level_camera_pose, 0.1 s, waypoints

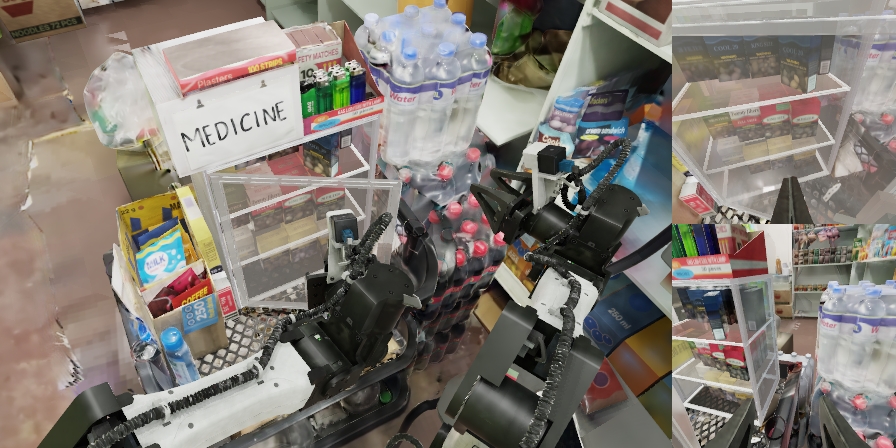R 238 561 547, -66 1 75, 75 4 66, 46. L 0 596 449, -21 18 96, 98 2 21, 0. Camera 855, 1 77 64, 100 -1 0
R559640387434501575575504566046 L500649362479518596598502521000

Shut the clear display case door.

R559638386433500574574501567046 L500649362479519596598502521000
